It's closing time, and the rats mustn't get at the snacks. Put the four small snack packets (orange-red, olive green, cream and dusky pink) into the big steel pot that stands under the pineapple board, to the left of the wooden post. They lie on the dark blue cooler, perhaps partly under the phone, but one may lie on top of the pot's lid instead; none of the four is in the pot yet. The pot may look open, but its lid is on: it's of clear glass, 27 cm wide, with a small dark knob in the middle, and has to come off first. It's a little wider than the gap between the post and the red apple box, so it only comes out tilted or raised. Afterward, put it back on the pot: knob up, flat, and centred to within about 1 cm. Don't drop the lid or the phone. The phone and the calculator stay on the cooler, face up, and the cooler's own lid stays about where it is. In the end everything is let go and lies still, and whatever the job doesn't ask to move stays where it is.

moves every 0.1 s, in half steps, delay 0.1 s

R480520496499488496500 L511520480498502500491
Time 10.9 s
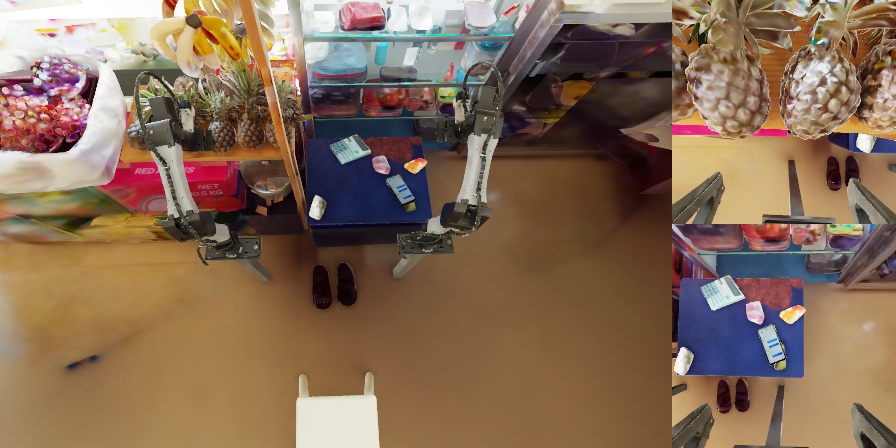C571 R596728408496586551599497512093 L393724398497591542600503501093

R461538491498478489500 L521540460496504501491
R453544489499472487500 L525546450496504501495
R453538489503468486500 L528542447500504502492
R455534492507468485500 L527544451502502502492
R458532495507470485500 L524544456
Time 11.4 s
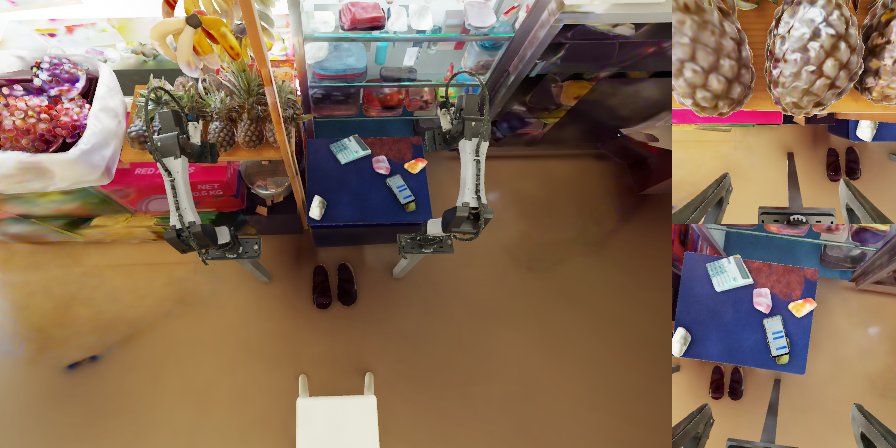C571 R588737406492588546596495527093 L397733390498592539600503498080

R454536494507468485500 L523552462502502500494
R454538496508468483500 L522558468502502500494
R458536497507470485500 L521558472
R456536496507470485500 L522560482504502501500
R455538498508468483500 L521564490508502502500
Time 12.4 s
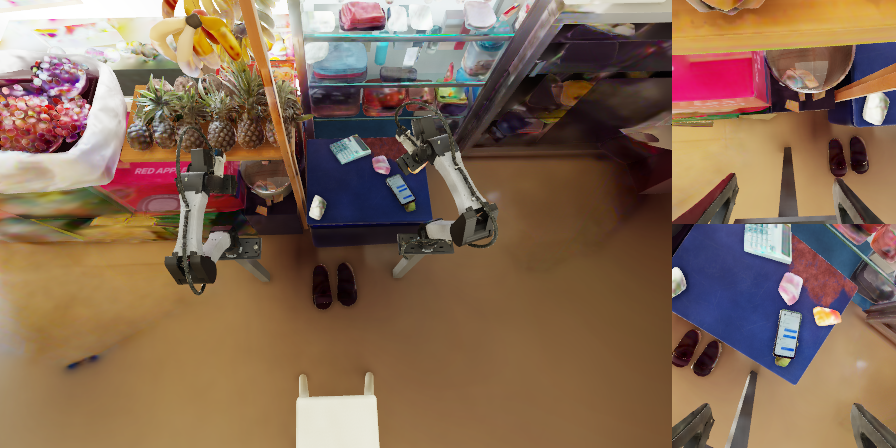C571 R568757400488591541573480565093 L406761378500593538600503491072

R453540498505468487500 L516562512513500499500
R453540498505470487500 L514560511513500499500
R453546498504470484500 L514564511513498499500
R451550497504468484500 L515564514514500501500
R455546498503470486500 L516560512512500501500
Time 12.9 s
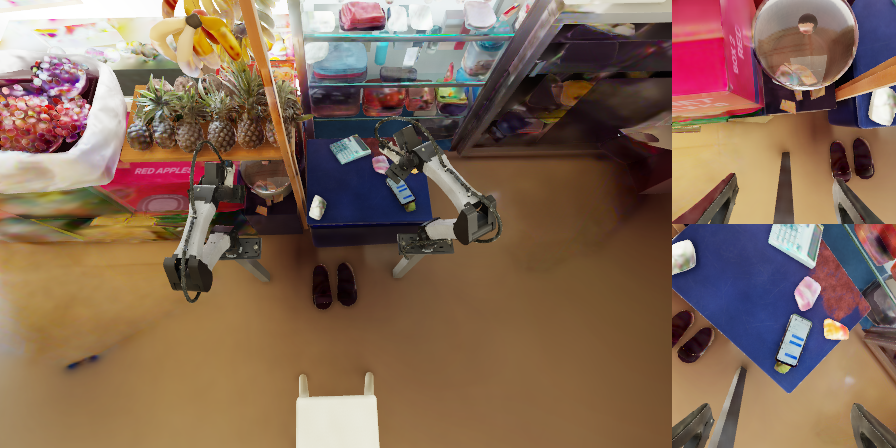C571 R559766398487591538556475579093 L410776378502592540599503489072

R453550498501468486500 L515560516513500499500
R449552497504468484500 L516562522515498499500
R453546498503470486500 L516554520515498499500
R452550495501468486500 L517554533516498500500
R449552497504466484500 L516550547521496499500
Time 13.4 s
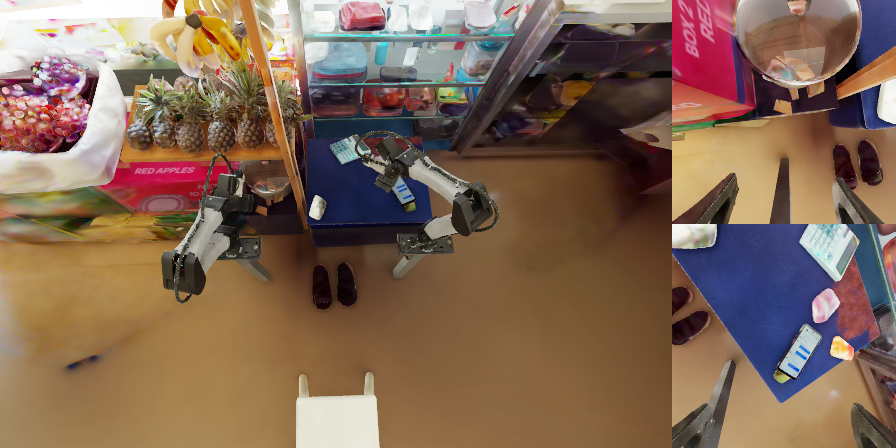C571 R549777396487593535536472589093 L413792377503590543599504486072

R454548496503470486500 L513544544519496498500
R452552493501468486500 L514534556521496497500
R450552495501466486500 L518524574528496496500
R454546496501470486500 L518514574528496496500
R453550491501466486500 L518512576528496496500
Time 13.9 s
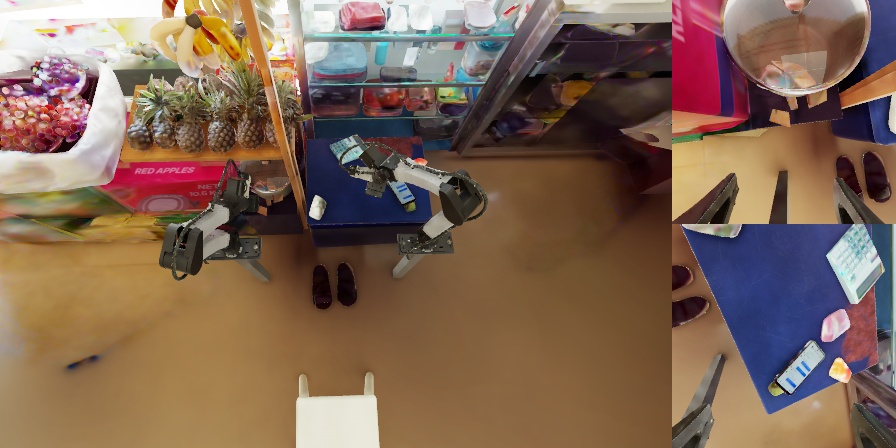C571 R540787394488594531514471595093 L416804383502589545599505486072

R448552493502464484500 L516502586530496494500
R454544494503468486500 L515496581530496494500
R448548494501466486500 L515498581528496496500
R441544499503466488500 L516492592532496495500
R444536502504470491500 L514490585528494496500
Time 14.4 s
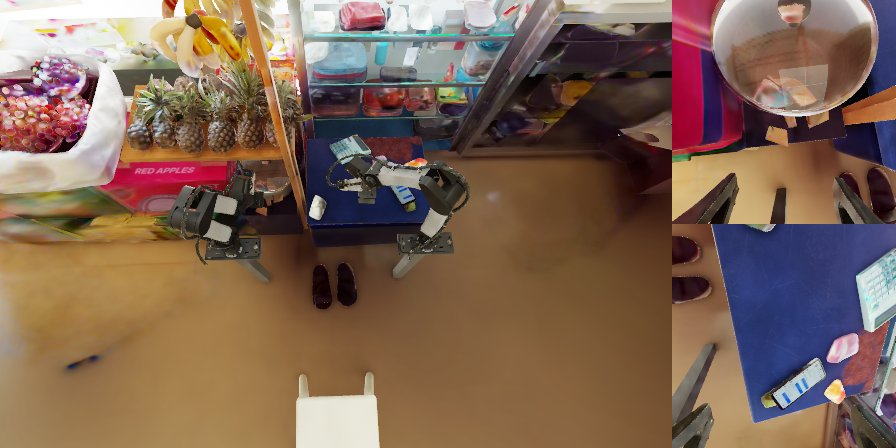C571 R530799391491596527488472595093 L418812393502586551599505487072

R443540497503466488500 L515490589530494496500
R441544497503464486500 L516490594532494495500
R445538498503468488500 L515494579526496496500
R446546494501466486500 L515496577525496497500
R446548494501464486500 L514494583526496496500
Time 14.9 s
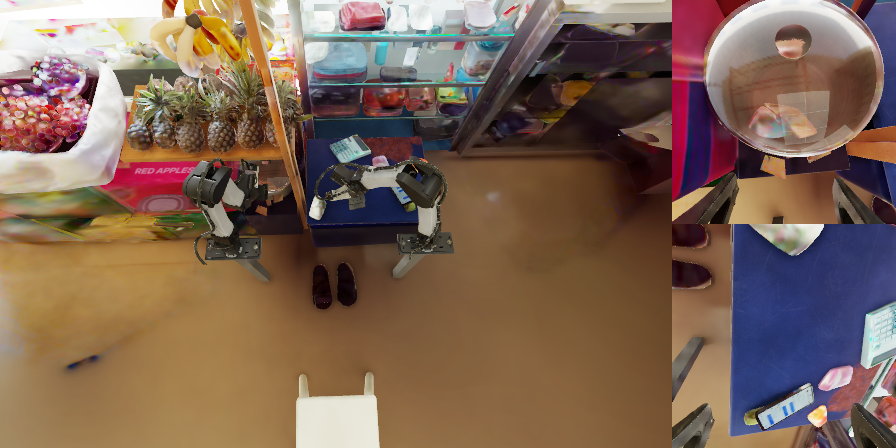C571 R520809390493597525467474591093 L420815405502580560599505490072

R450542495501468488500 L512498572521496497500
R448548493499464485500 L511500568521494499500
R447550490500462484500 L509500568521494499500
R451544491499466485500 L507502559517494498500
R454550488500464484500 L508502557517492498500
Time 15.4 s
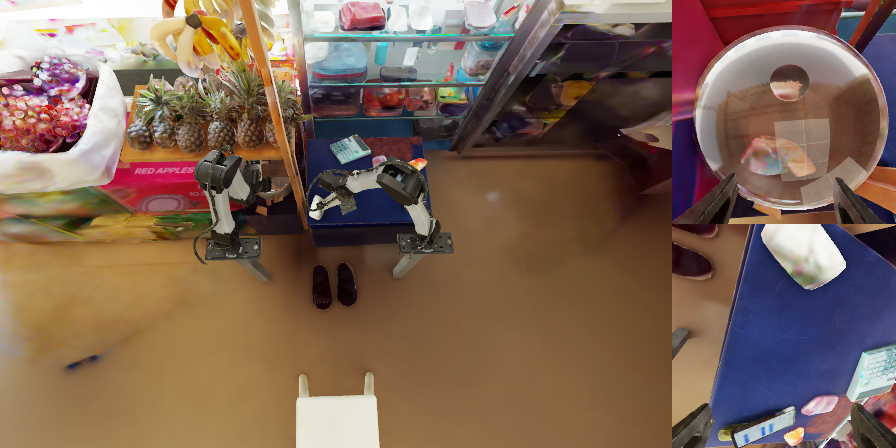C571 R510818389494597523449477583093 L422819416502575566600505492072

R454554488498462481500 L505502559517492498500
R459548489498466481500 L505502550515492499500
R460554485499464479500 L505504550513492499500
R459554483497460477500 L503504552513490499500
R468546487497466479500 L502506546510492500500
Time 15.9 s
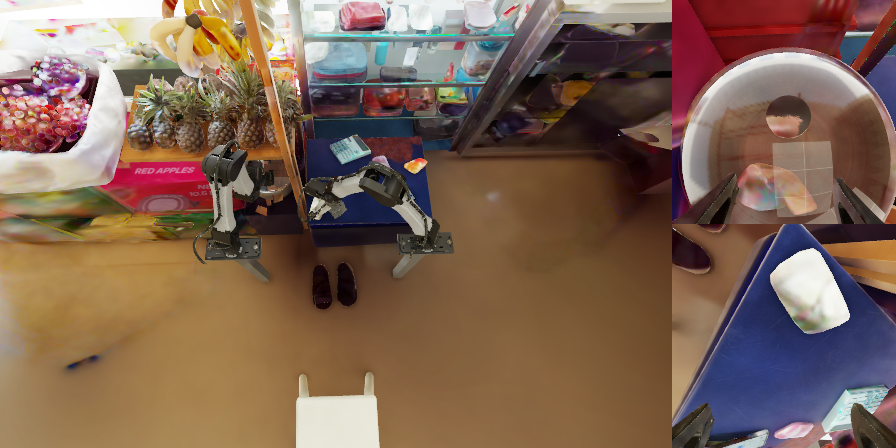C571 R498827388495597522431481570093 L423821425500570572600505495072

R469550485497464475500 L502508548510490500500
R471552483496460470500 L503510550510490500500
R481544485497466475500 L503508540508490500500
R486544482496466472500 L501504523506494499500
R495540485494466472500 L499502506
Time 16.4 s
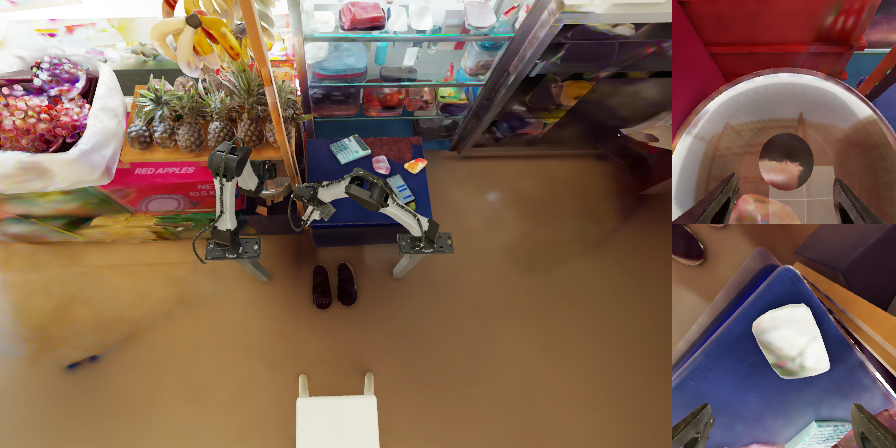C571 R486836387498598522416487552093 L424823434496566575600505500072

R484540488496468474500
R501532486495476476500
R510530484496478474500
R512526484497480477500
R509528488497480477500
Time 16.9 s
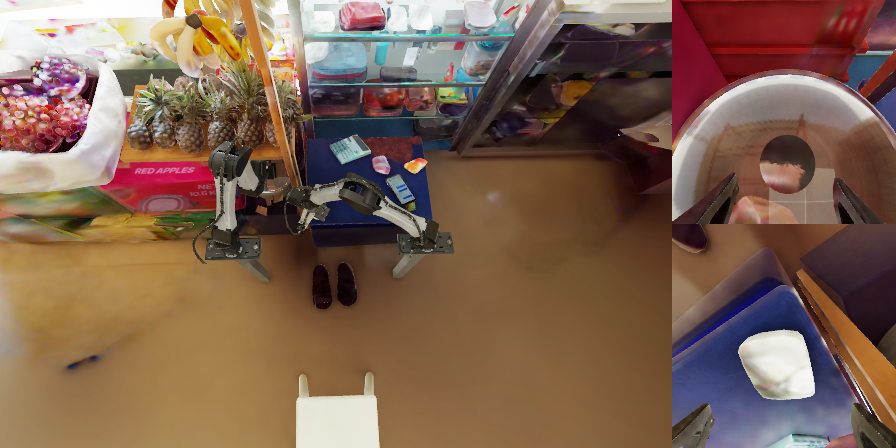C571 R480840388500598521409491540093 L424823434496566575600505501072

R511528486497482479500 L502498502
R514526485497484479500 L503498503
R516526485497484479500
R515524487497486479500
R515524487496486481500
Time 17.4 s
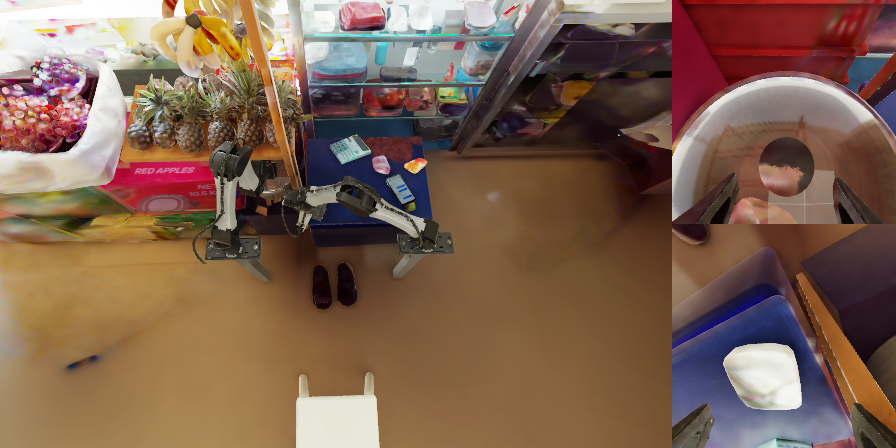C571 R476842388502598522405495532093 L424823435496565576600505502072

R522522486496490481500
R528518486496492483500
R528516486498494483500
R527514488497496485500
R525514487497496485500
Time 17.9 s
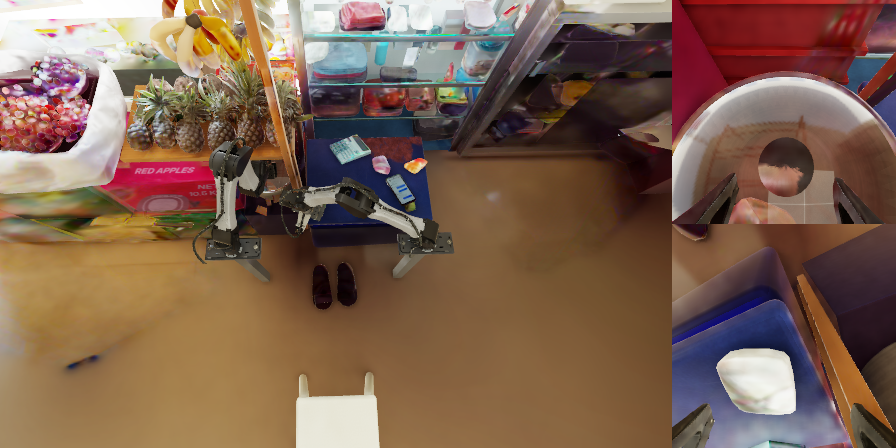C571 R475843388503598521404496529093 L424823435496565576600505502072

R525514487497496485500
R523514489497496487500
R518510492498498491500
R509504496
hold
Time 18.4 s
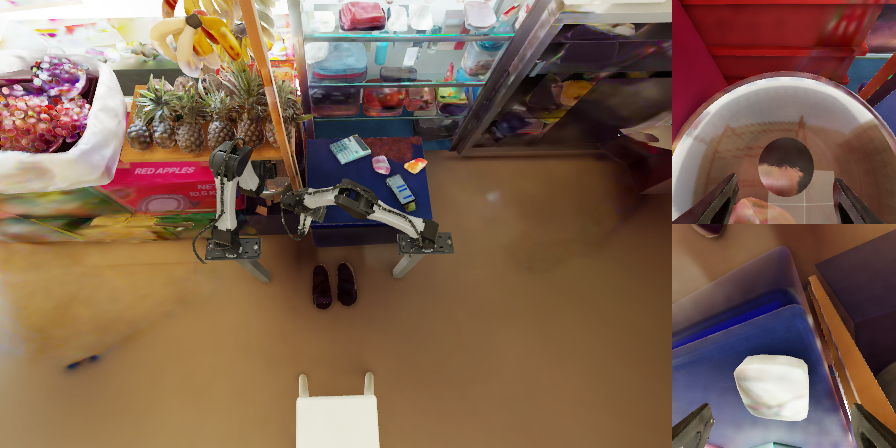C571 R478845386508598520404503527093 L424823435496565576600505502072

hold
hold
hold
L500506508
L500510518
L500514527500500500495
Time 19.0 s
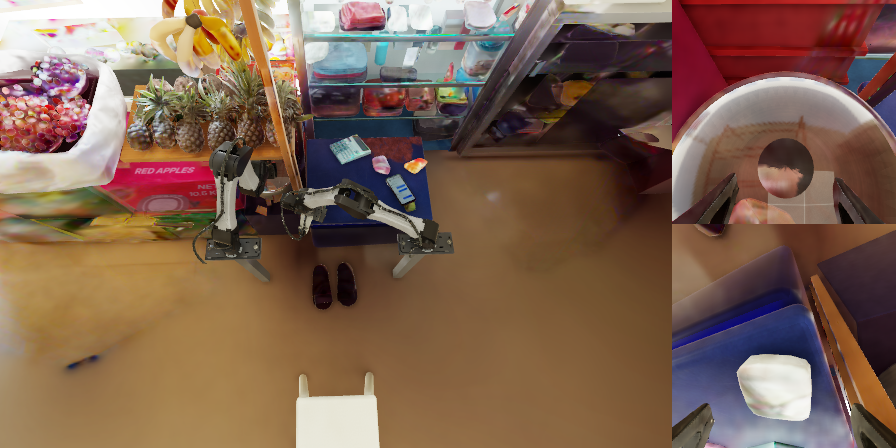C571 R478845386509598520404503527093 L424823435496565576600505502072

L498516526498500502495
R506520501500496500500 L499518524
R512542503500494500500 L497520524
R515558507 L495516515
R516566510 L493512505
